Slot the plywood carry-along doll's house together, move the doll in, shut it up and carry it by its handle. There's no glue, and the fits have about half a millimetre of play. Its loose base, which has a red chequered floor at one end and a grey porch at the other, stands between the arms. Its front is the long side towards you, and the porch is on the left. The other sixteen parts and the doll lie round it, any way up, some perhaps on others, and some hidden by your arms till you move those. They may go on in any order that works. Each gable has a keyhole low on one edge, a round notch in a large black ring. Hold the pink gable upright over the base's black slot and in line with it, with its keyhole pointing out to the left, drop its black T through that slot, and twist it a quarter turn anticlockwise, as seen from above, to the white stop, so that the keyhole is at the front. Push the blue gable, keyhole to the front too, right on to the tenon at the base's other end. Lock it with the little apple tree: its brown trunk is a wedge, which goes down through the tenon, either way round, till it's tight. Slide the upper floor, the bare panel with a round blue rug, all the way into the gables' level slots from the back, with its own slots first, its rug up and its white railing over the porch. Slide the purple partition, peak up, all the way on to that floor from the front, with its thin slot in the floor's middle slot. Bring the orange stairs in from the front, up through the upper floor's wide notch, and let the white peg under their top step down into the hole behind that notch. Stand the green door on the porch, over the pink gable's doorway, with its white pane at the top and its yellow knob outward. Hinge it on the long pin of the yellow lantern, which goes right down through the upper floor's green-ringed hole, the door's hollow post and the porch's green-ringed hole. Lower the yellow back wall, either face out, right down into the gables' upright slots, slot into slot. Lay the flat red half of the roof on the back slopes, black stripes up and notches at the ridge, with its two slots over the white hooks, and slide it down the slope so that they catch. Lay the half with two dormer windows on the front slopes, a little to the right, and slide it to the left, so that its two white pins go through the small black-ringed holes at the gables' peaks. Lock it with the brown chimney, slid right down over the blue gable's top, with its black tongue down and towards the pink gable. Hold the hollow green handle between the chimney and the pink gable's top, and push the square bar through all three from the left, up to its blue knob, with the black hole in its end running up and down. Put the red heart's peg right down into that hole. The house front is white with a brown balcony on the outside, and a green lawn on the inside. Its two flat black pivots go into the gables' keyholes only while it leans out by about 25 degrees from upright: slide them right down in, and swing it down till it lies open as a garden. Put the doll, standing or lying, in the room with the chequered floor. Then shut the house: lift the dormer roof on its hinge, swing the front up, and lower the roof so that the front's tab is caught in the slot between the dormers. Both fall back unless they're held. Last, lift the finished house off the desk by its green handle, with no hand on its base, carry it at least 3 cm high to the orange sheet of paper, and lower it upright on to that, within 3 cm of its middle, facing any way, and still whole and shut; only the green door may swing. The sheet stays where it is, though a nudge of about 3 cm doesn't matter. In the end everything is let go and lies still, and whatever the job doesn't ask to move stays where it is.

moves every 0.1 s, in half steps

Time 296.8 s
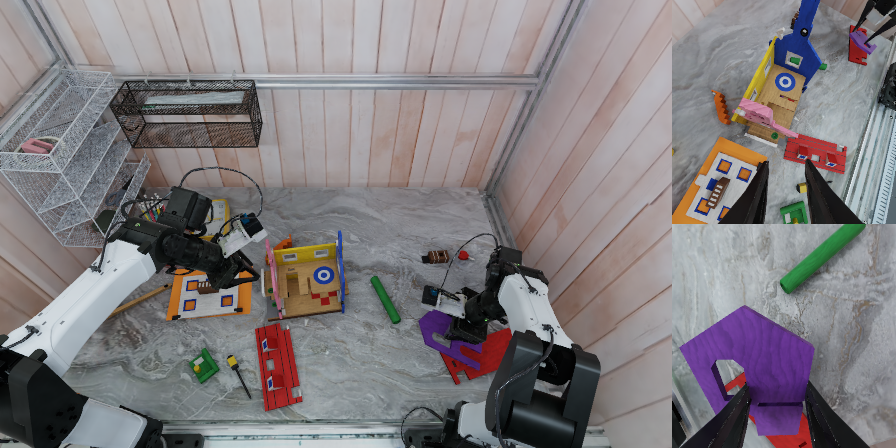C550 R565696343468594510533501594050 L458664359560577521546487412037

R405458518520500541490 L508462461499448504500
R412458521521500537490 L507468467499452504500
R411454525523500537490 L510470471502450502500
R408450531525498540490 L509470475502448500500
R415454530523498537490 L509470477504450501500
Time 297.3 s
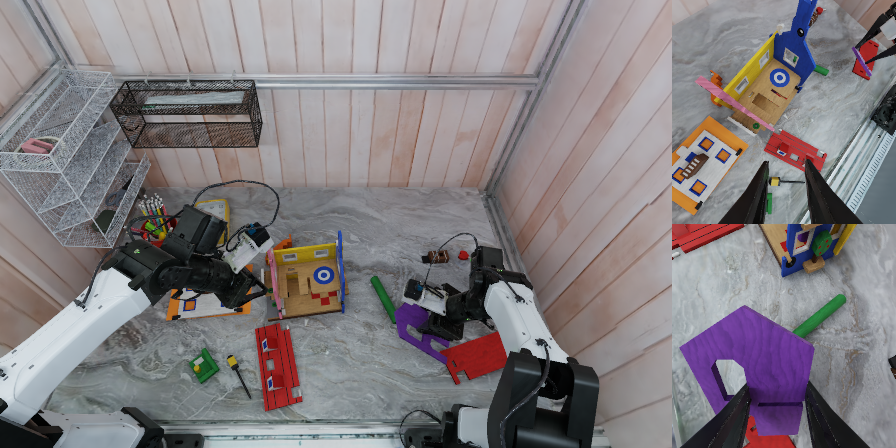C550 R547691345447583518531499595050 L463661348552580530566485427037

R412452534525498540490 L512466480505448497500
R411450537527498540490 L511466484507446495500
R415450538527498538490 L509468485507450493500
R413450540529496540490 L511468488508448491500
R410448543530496543490 L514470493506448491500
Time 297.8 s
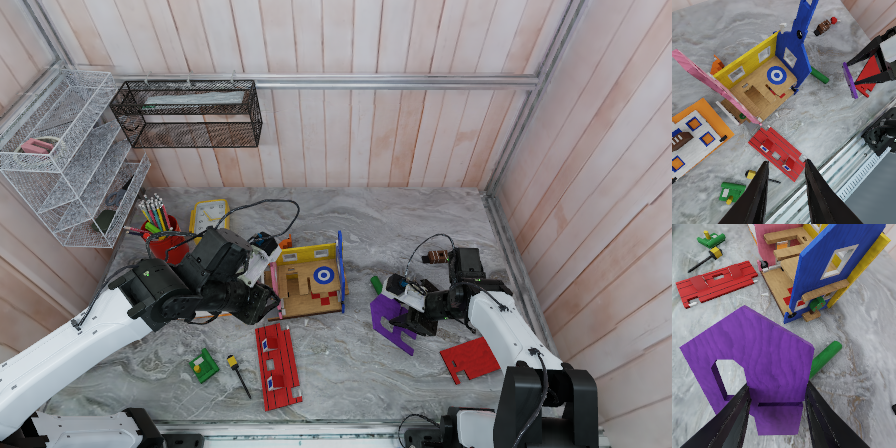C550 R531688348431569523529496596050 L469659340544581538580483443037

R414448542529496540490 L516472493506450489500
R411442535528494542490 L519472496506448489500
R408436533530492545490 L525474499506446489500
R411438525528490542490 L528474503506450489500
R412434513526488544490 L536476505509452487500
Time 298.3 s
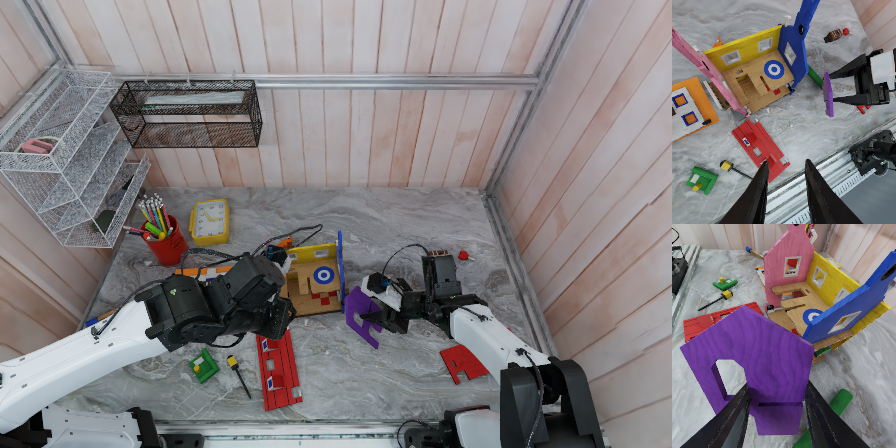C550 R516686350419552525526494596050 L476660334538582544589479460037

R411432505526486546490 L542478504511452488500
R419438498522486543490 L544480503510456490500
R432444493519486538490 L542486506510462490500
R446444493518488532490 L532486512512468490500
R457446491517490528490 L526486515514474491500
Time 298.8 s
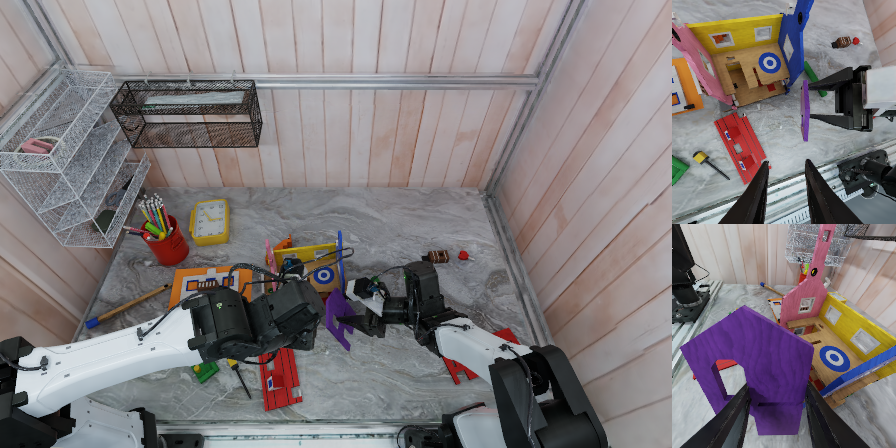C550 R503683347408534520520495598050 L486664331531582548595478477037

R463452491516490524490 L527480518514480491500
R471460492515492519490 L527474520514484489500
R477468493511492514490 L520474522514488491500
R481474492510494510490 L514476521514490493500
R483478493510494510490 L510478522513492494500
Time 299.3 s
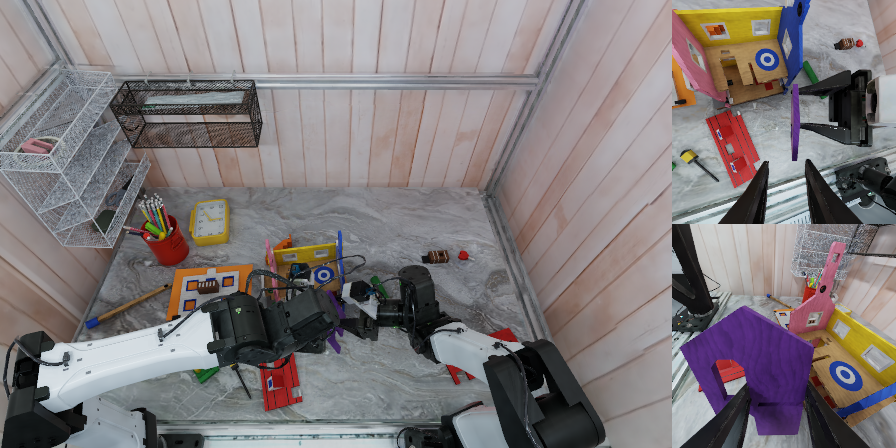C550 R498680345405526517516495599050 L490667330528582550596478482037

R484484489509494508490 L510480522513494494500
R486486489509494508490 L508482522513496496500
R487482493509494508490 L506482522513496496500
R488478498509496506490 L502482519513494498500
R489476502511498506490 L500482518513496498500
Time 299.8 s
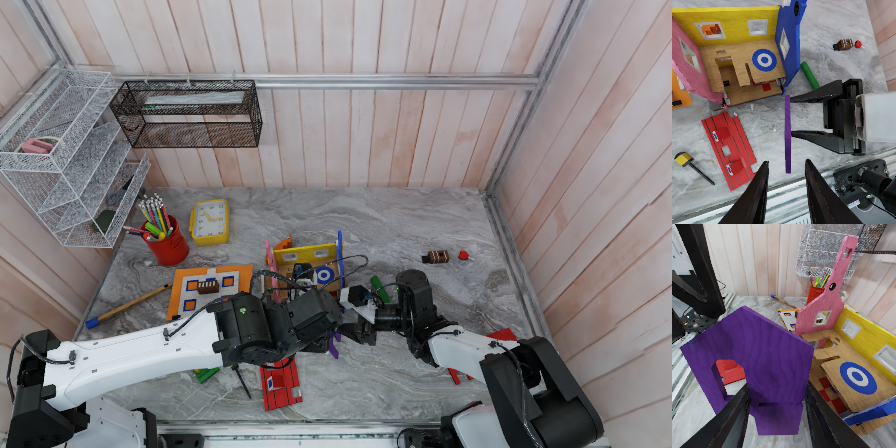C550 R497682343404526514514497599050 L491668331529582550596477482037

R491476502511498506490 L500482518513496498500
R493476505511498506490 L498480518513494498500
R493476505511498506490 L499480516513496498500
R493480503509498506490 L499482514511496498500
R495482503507498504490 L500484512509496498500
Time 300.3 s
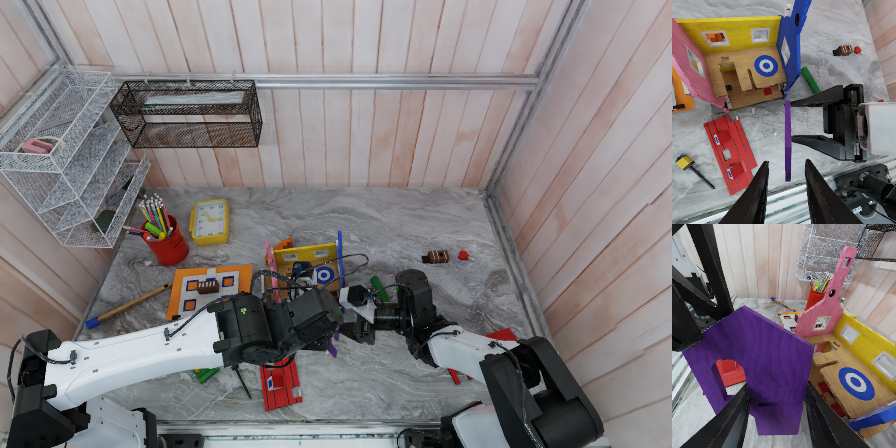C550 R496680343404524514513495599050 L491667332528580553596478483037

R498488502 L500486508506498499500
R498492502 L501488504
R500492502 L502490500
R500492502 L502494498
R499492504 L500498498
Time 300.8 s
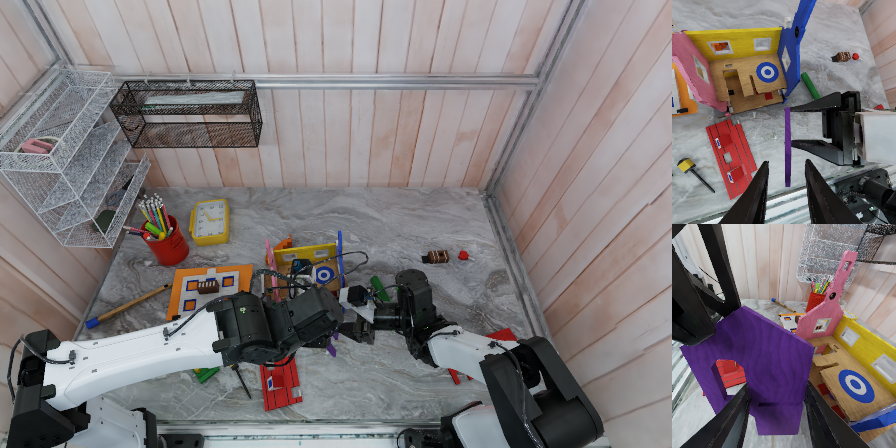C550 R496680342404523514513494599050 L491666334528578556596478483037

R499492504
R500494502
hold
hold
hold
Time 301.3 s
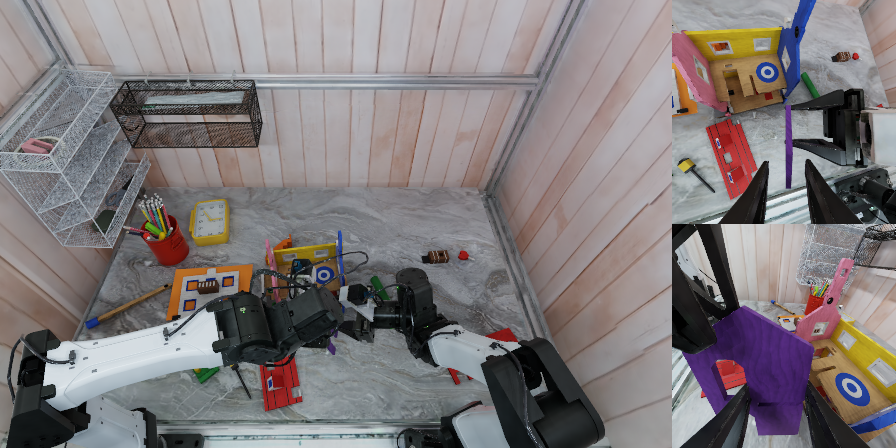C550 R496678343404522514513492599050 L491666334528578556596478483037

R500504500
R500504500
hold
L504502501
L509504506498502498500
L511510508
L512516511
L514522511
L512528513
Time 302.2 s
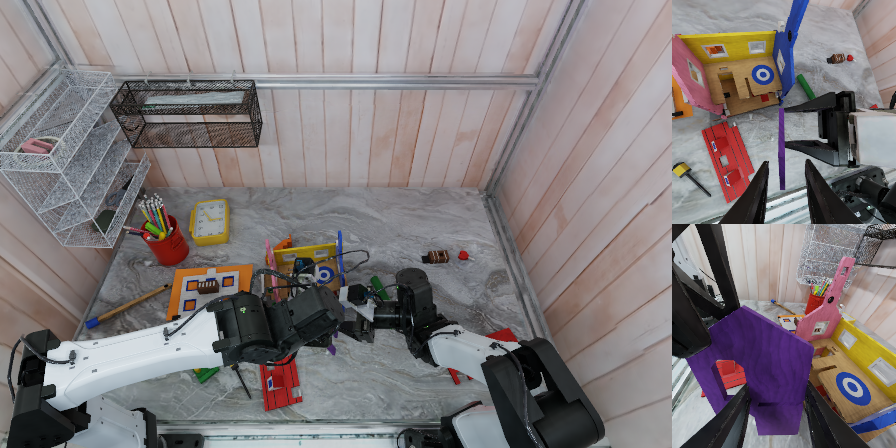C550 R496679343404523514513493599050 L493665334530577556595476481037

L509534514
L507538516
L506538513
L502542513495500503500
L498546510495498505500
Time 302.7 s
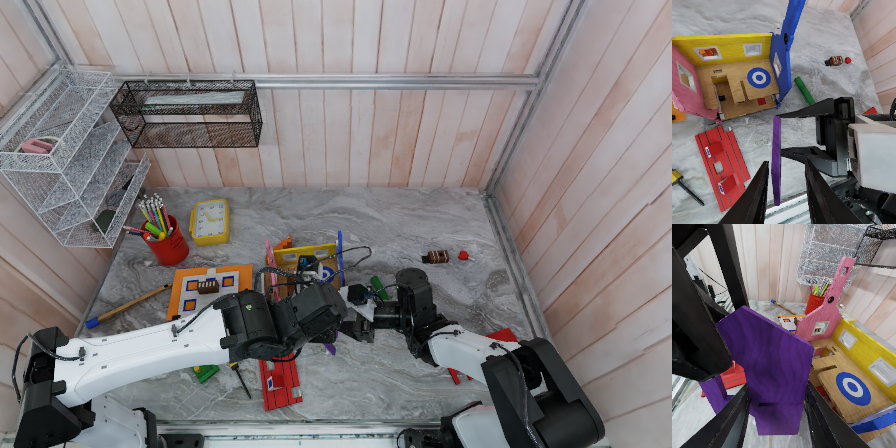C550 R496679343404523514513493599050 L494667337531576556595475481037

L496548509495498505500
L496542507495498505500
L495536507495500505500
L495532505495500505500
L495532503495500505500
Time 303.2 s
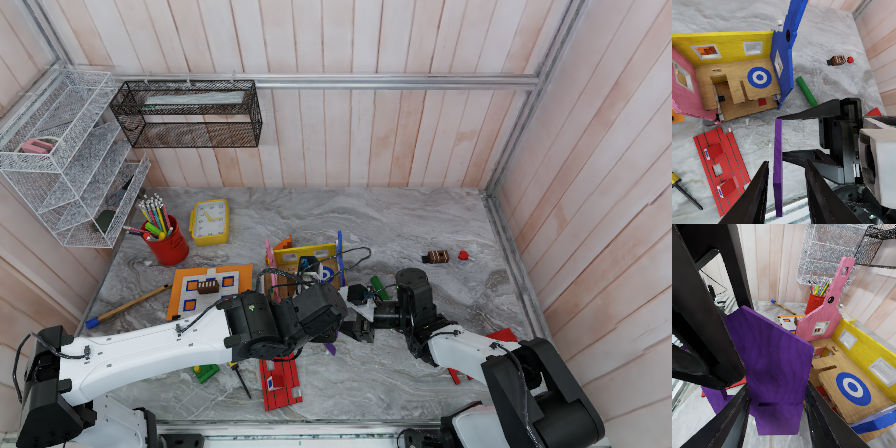C550 R496679343404523514513493599050 L495668337531576557595475481037

L495532503493500505500
L495532503493498505500
L496528501495498505500
L498518500
L500506498
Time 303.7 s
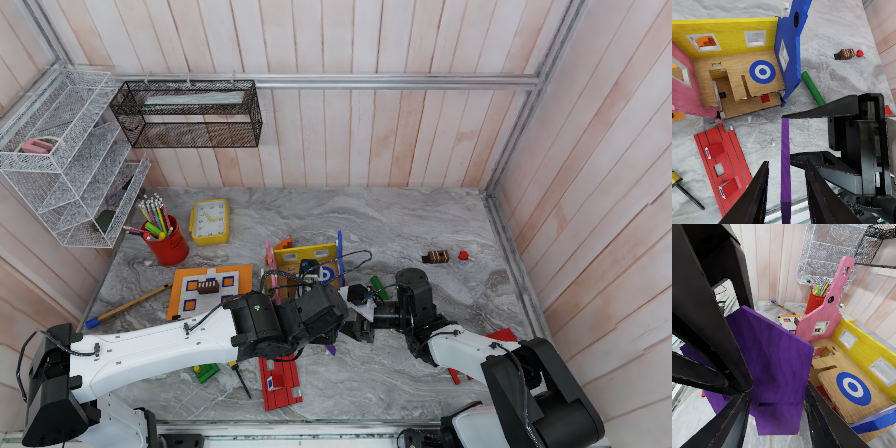C550 R496679343404523514513493599050 L494672338528579555596478482037

hold
hold
hold
L500498500500500500462
L500498500500500500462
L500498500500500500485
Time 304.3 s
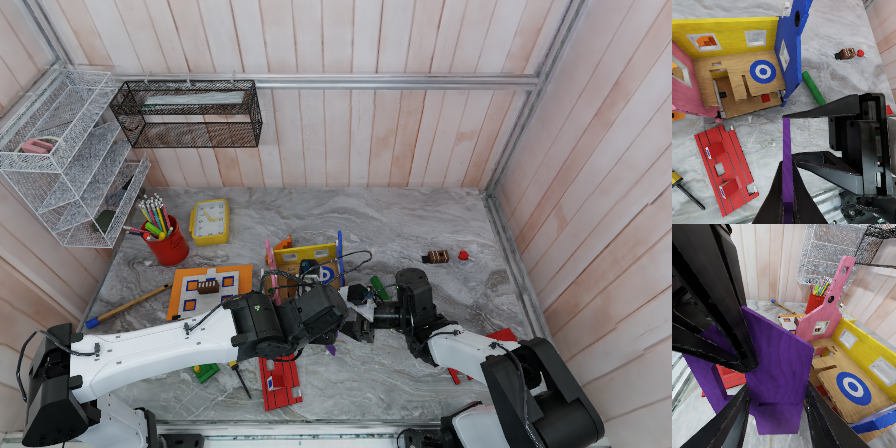C550 R496679343404523514513493599050 L494672338528579555596478482006

L502498500500500498495
L502498500500500498495
L502498500500500498495
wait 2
R500500500500500500518
R502500500500500500518
R501502496500500500513 L500498500
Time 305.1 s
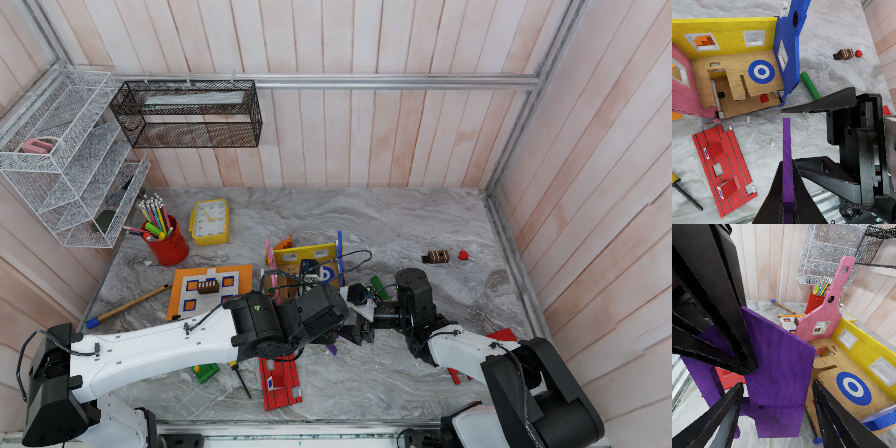C550 R496679343404523514513493599066 L494672338529579555596477482006

R501506494498498500500 L496500499
R518502489500496500500 L490504500497496505495
R535496487502496498500 L484506499496492507495
R557498501518500500500 L473512505493484517495
R572498516533504498500 L465518511489474522495
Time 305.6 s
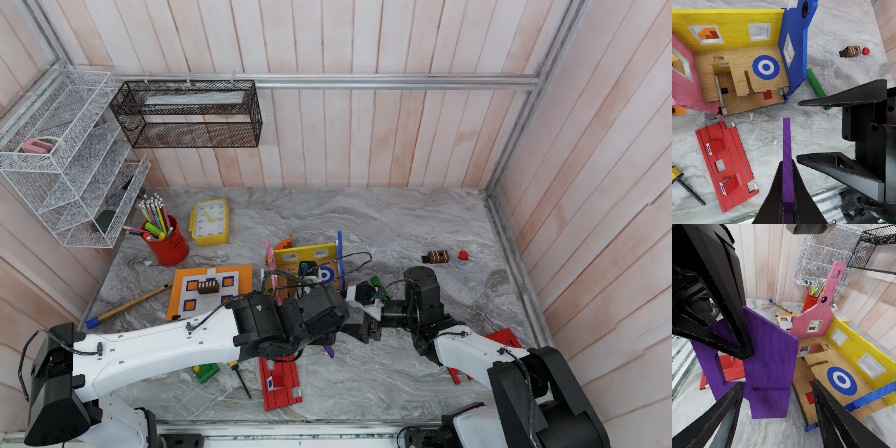C550 R501677345404522517515487598067 L493674337525581553597479486006

R565522523535508497500 L463518523490466529495
R550540516532506494500 L459514531492464531495
R529540506523504496500 L460506529497468528495
R520534500515502497500 L461504531499474524495
R517524495508502500500 L465504534500478522495
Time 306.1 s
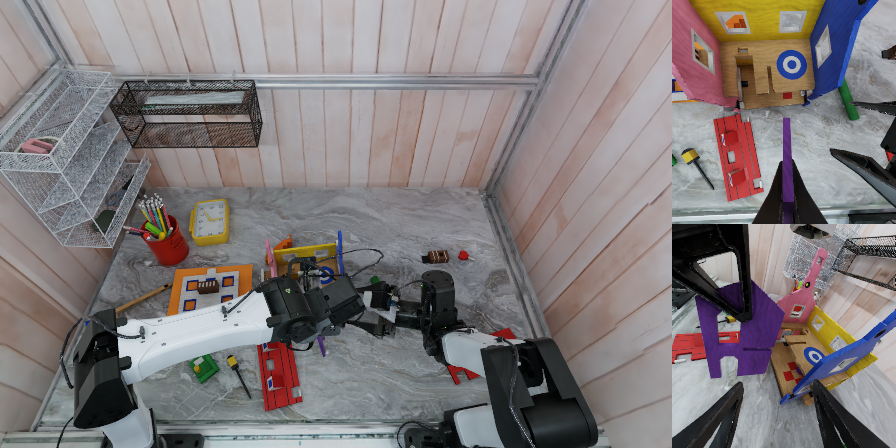C550 R509683349406523526520472594067 L490678341506587550600492503006

R515522495 L471502535502482521495
R512524492498500500500 L475500532503486517495
R508516491 L477498524503490515495
R506510489 L481496523504492511495
R506508489 L485494526504494509495
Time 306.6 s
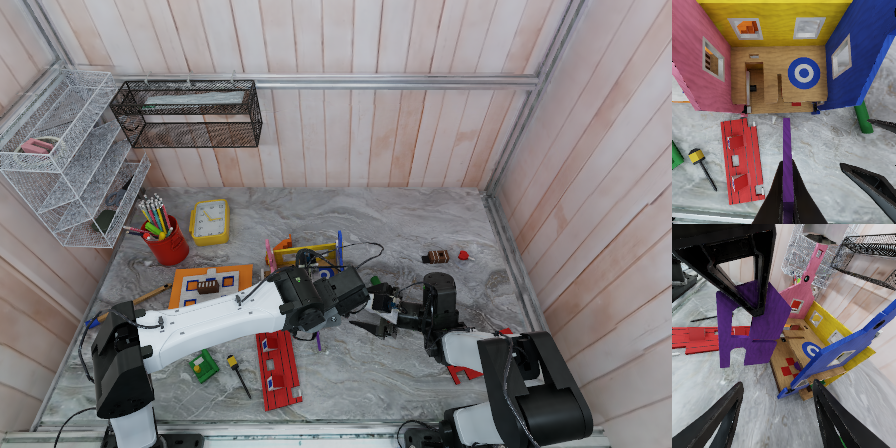C550 R511685350407523528521470593067 L488680345498587549599496510006

R504508489 L484496527504494509495
R504508489 L486496528504496509495
R504508489 L487494522505498507495
R504508489 L491492516505498507495
R502506490 L491492513505500507495
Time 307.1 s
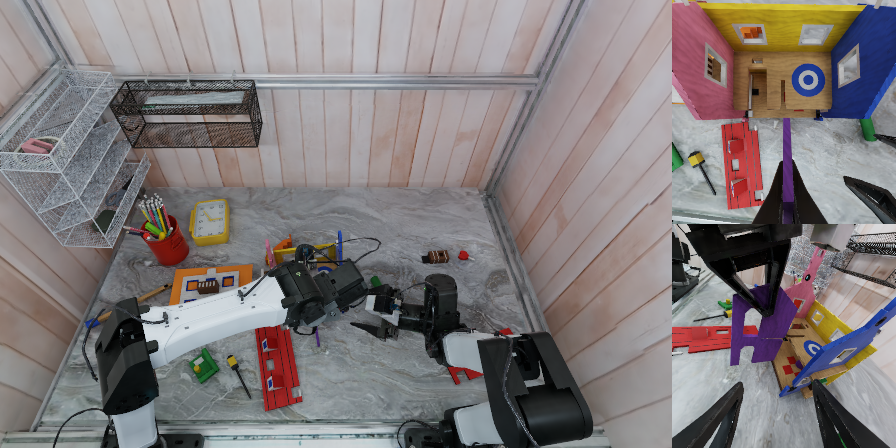C550 R511686349407523527520471594067 L487681348497587548599497512006

R501504494 L492492511505500507495
L492492511505500507495
L492492511505500507495
L492492511505500507495
L491494506503500507495
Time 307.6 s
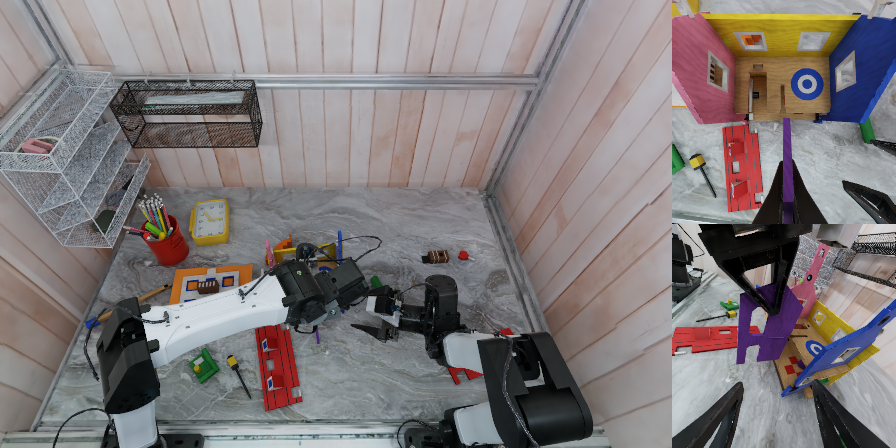C550 R511686348406523527520472594067 L487680349496586550599498512006

L491498502
L494500501
hold
hold
hold
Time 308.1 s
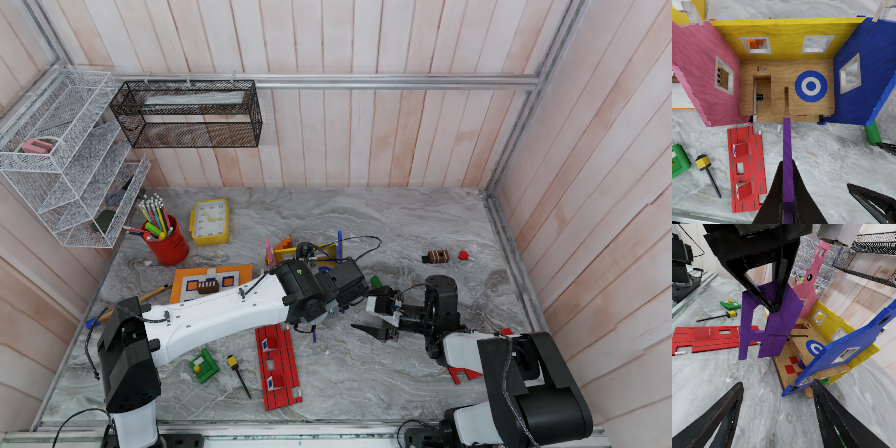C550 R511686348406523527520472594067 L486680349494586550599500512006

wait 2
L504504501
L505508503500500498495
L504510503
L502512502
L500512500
L498512500
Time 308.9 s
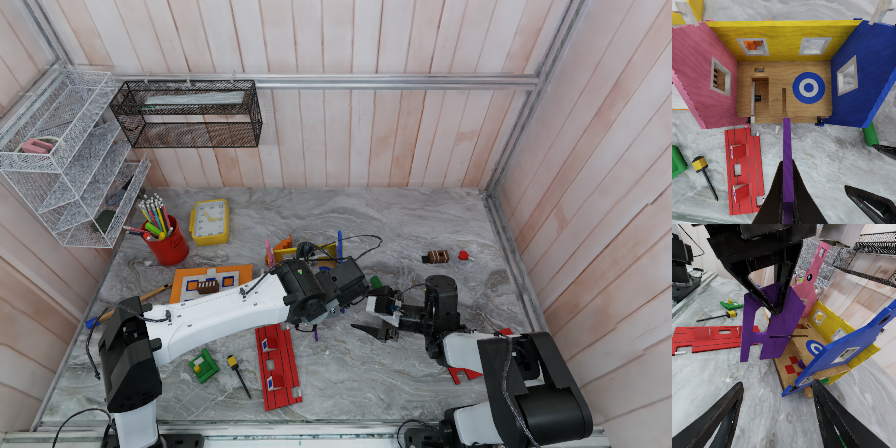C550 R511686348406523527520472594067 L487680350495586551599499512006

L496512497
L496512497
L496512497
L497512495
L496510497
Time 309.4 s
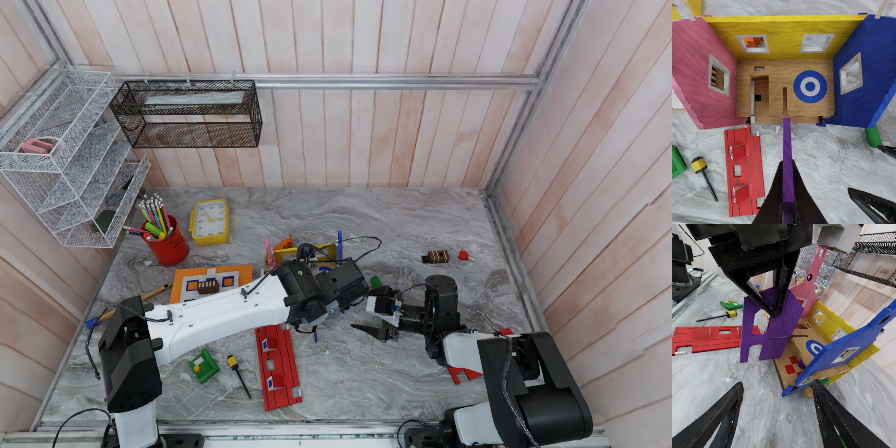C550 R511686348406523527520472594067 L486682350494586551599500512006

L498504498
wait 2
L500500502
L499500504
L500500508
L500500510
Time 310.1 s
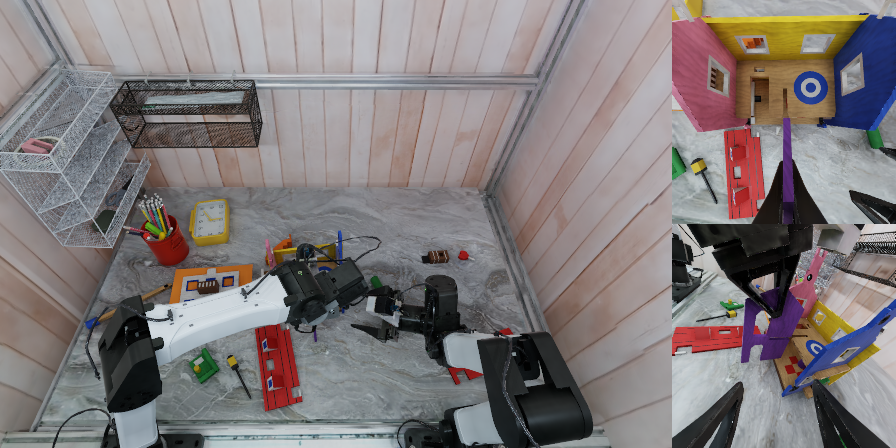C550 R511686348406523527520472594067 L486682351494586551599500512006

L500500512
L500500510
L502500511
L504500509
L504500509
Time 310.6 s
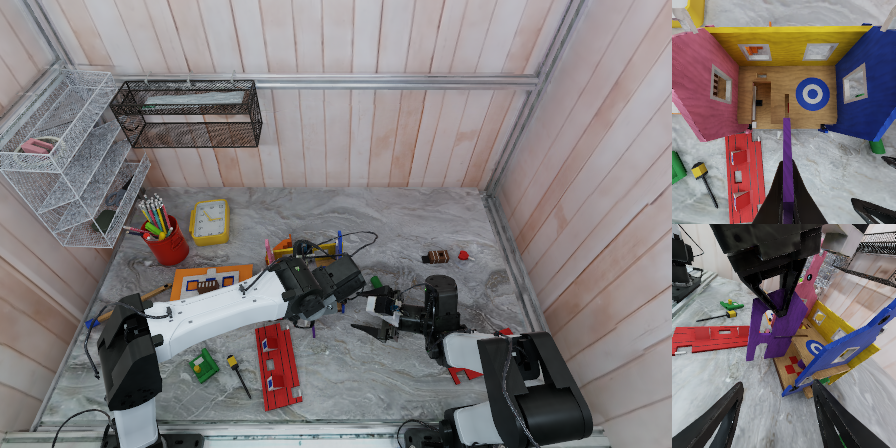C550 R511686348406523527520472594067 L485682353494586551599500512006

L504502511
L504502513
L503500515
L504500511
L507500507
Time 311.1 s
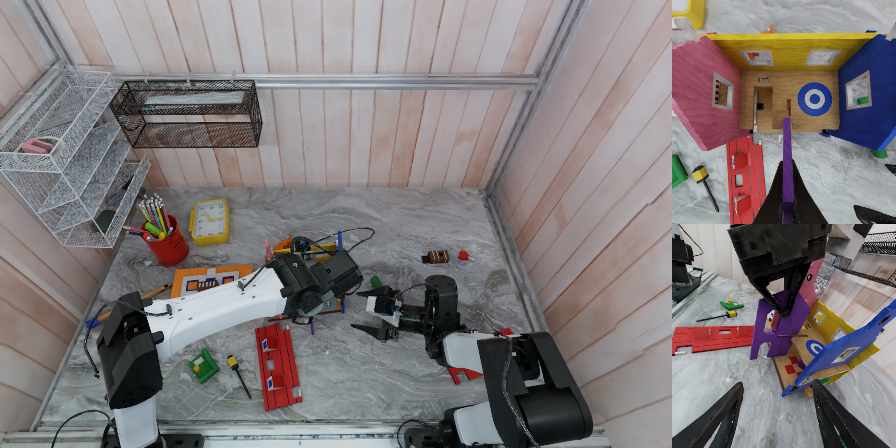C550 R511686348406523527520472594067 L484682355494586551599500512006

L509500504
L510500502
L510500502
L510500502
L510500502
L508500502
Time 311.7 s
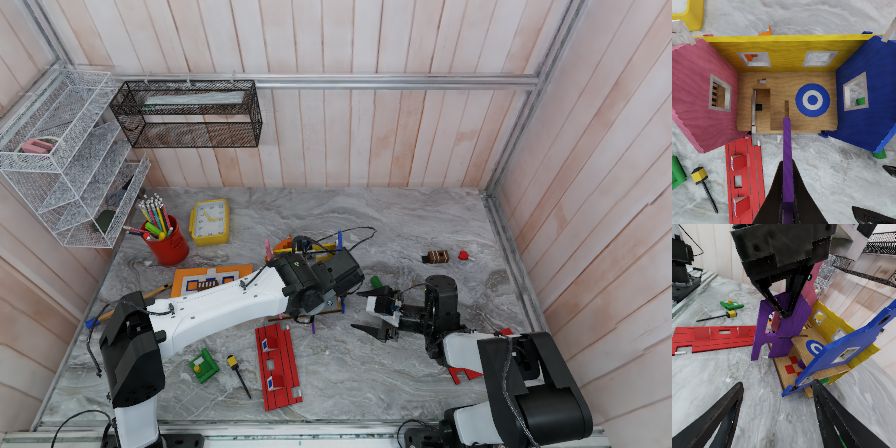C550 R511686348406523527520472594067 L485682355494586551599500512006

L504500499
hold
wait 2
L501500506
L500500512
L500500512
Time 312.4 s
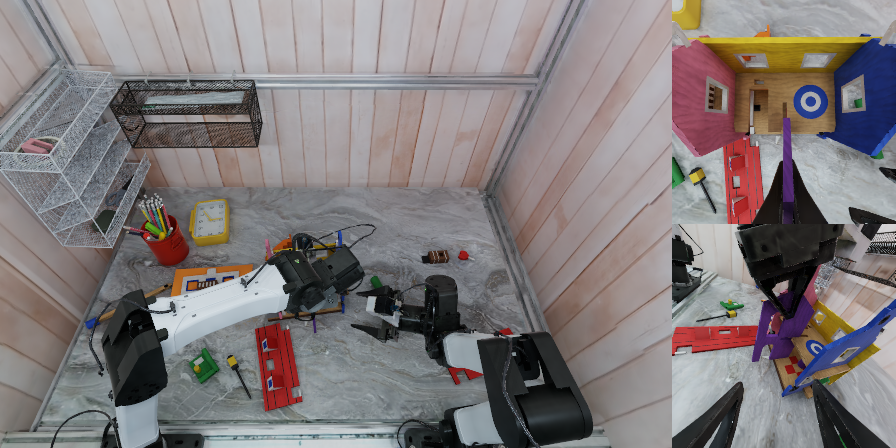C550 R511686348406523527520472594067 L486682356495586550599499512006

L497500514
L497500516
L497500518
L496500520
L496500522
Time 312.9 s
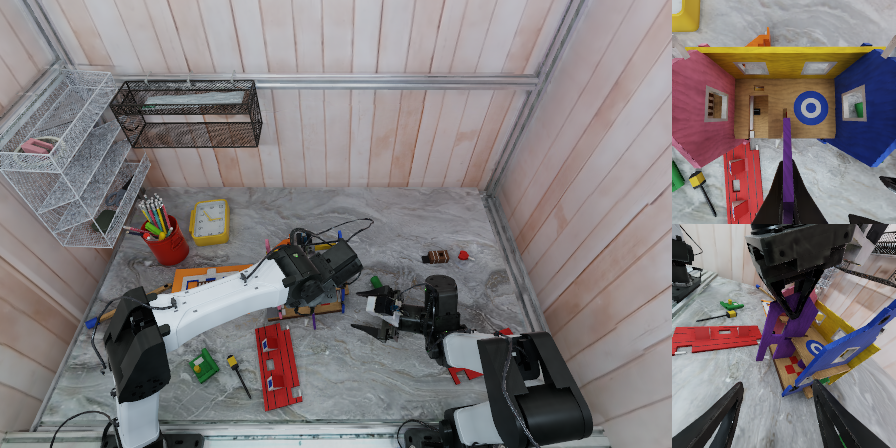C550 R511686348406523527520472594067 L485682359495587550599499512006

L496500520
L497500516
L498500510
L499500506
L499500506
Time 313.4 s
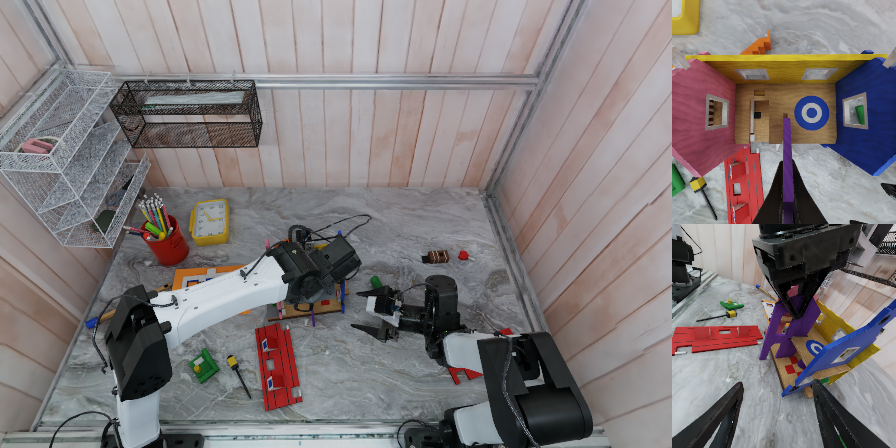C550 R511686348406523527520472594067 L485682360495587550599499512006

L499500506
L499502504
hold
hold
hold
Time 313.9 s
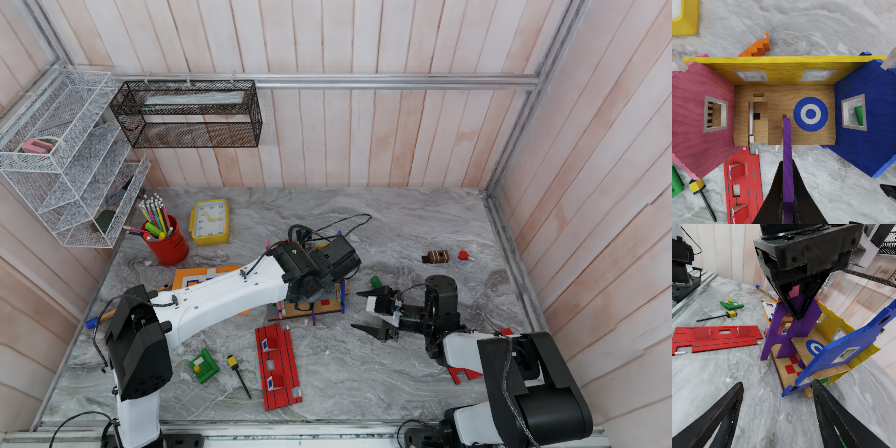C550 R511686348406523527520472594067 L485682361495586550599499512006

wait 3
L496500499
L496500499
L495500503
L495500507
L496500511
L495500515
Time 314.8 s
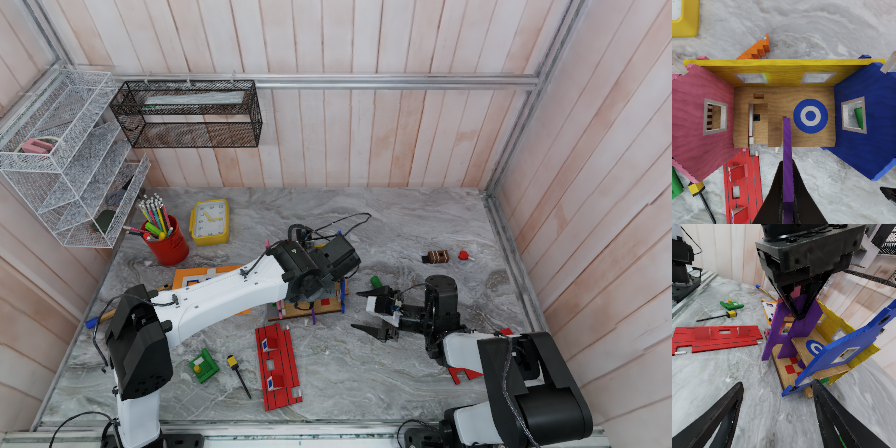C550 R511686348406523527520472594067 L485682362495586550599499512006

L495500517
L497500518
L497500518
L498500518
L499500514
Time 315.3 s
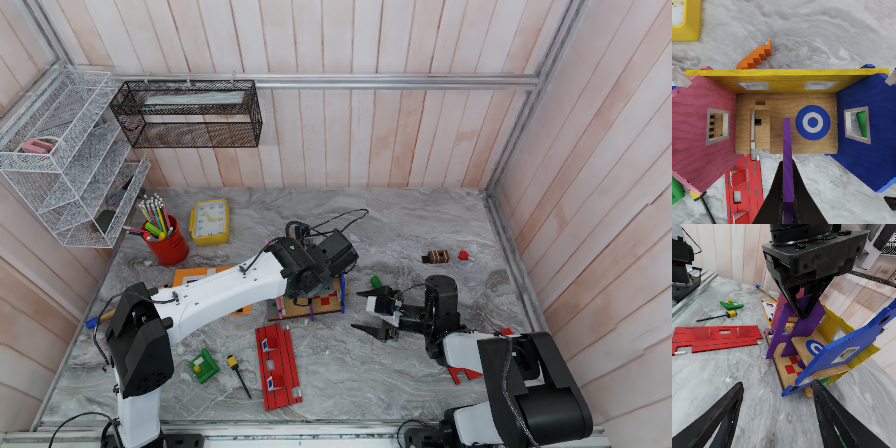C550 R511686348406523527520472594067 L484682364495586551599499512006

L502500513
L500500508
L500500508
L500500508
L500500508
L501500506
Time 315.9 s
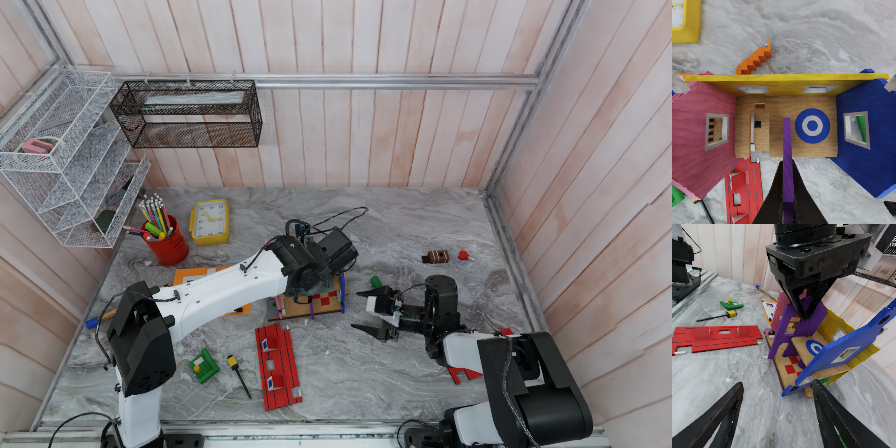C550 R511686348406523527520472594067 L484682365495586551599499512006

hold
hold
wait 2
L500500508
L500498518
L499500526
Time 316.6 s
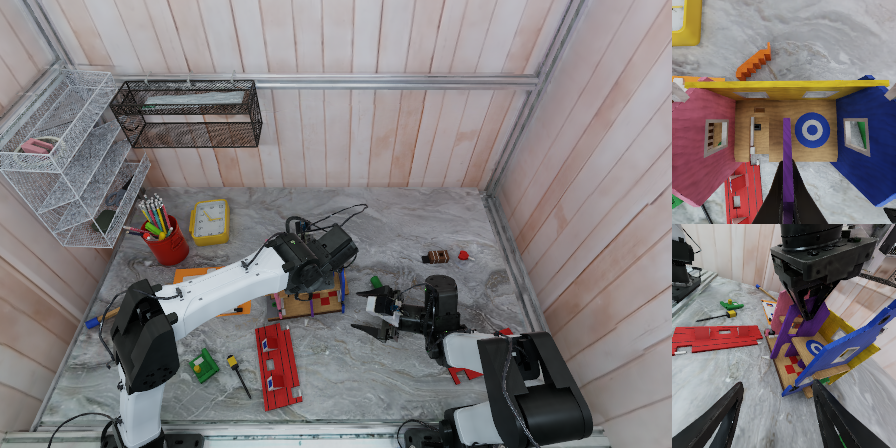C550 R511686348406523527520472594067 L484682367494586551599500512006

L497500528
L498500520
L499500516
L499500516
L499500516
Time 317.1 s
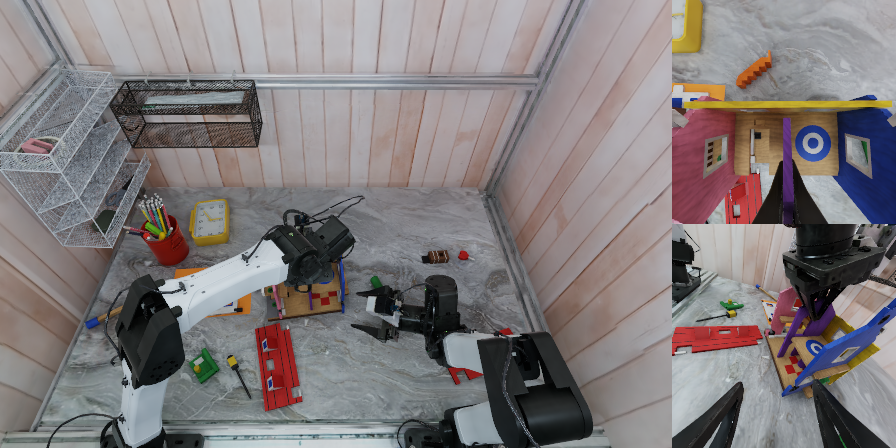C550 R511686348406523527520472594067 L483682371494586551599500512006

L499500516
L499500514
L500500508
L501500504
hold
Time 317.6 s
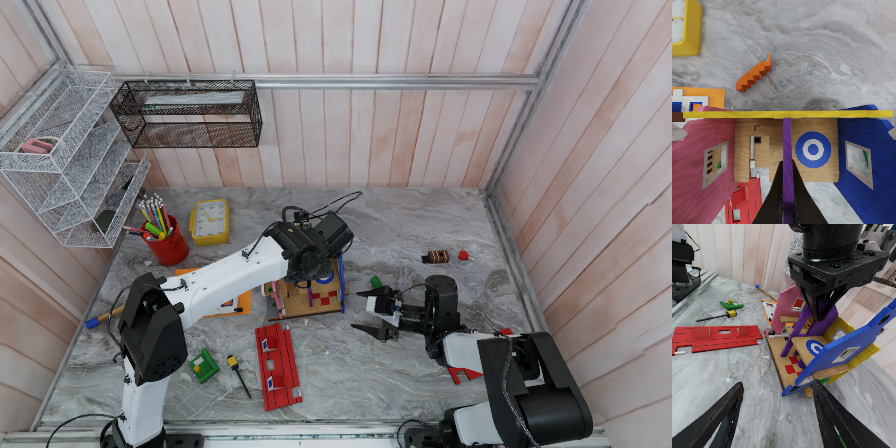C550 R511686348406523527520472594067 L483682373494586551599500512006

hold
L502500502500500498514
L502500500500500498510
L502500502500500498507
L504496499
L507496497
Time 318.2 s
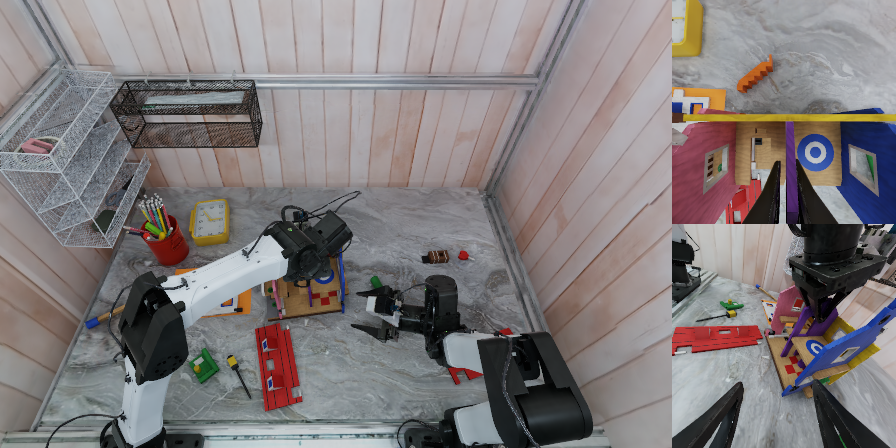C550 R511686348406523527520472594067 L482682374493586550599500513015

L505496497
L505496497
L503496495
L503498495
L501498496
L501498496
L498498498
L498498498
L496498497
hold
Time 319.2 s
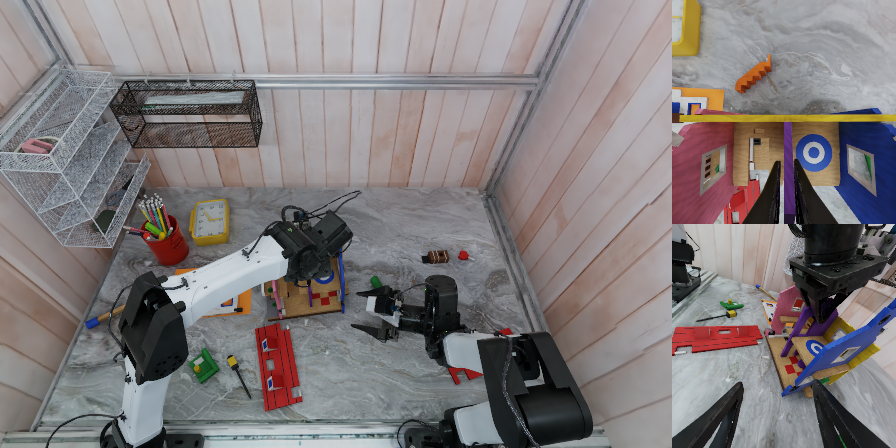C550 R511686348406523527520472594067 L482683374494586550599500513015

L498496498
L500494500
L500492500
L500492500
L497478485500498502500
L496464471497498504500
L497446463
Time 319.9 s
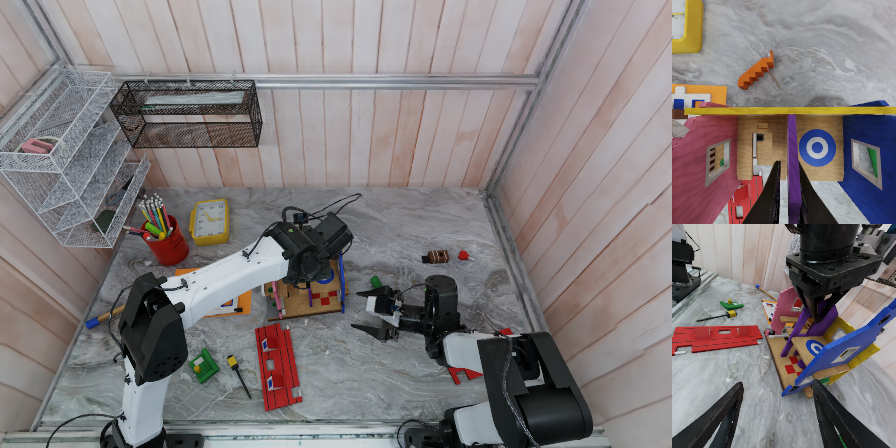C550 R511686348406523527520472594067 L482682372493587549599502512015

L501430464
L501434474502498498500
L500448482
L493468486
L490480490499498506500
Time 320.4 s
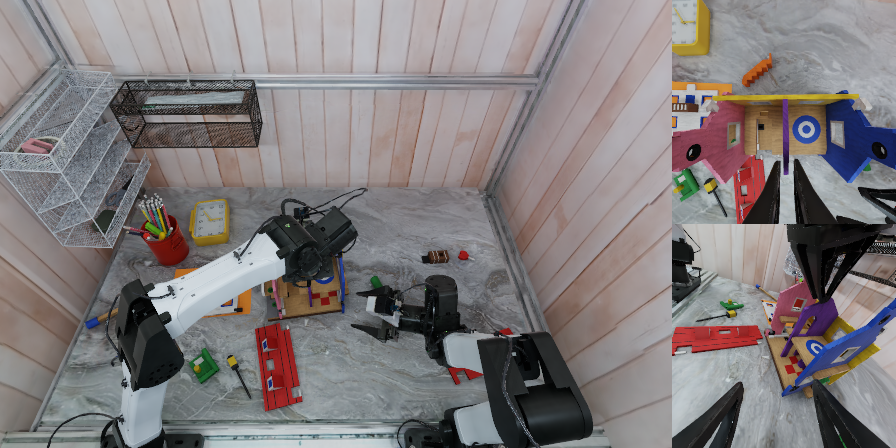C550 R511686348406523527520472594067 L484673367495587549599499512015

L489468486496504507500
L491446482494510509500
L490418508495526507522
L488406532493540507522
L483436556493548507512
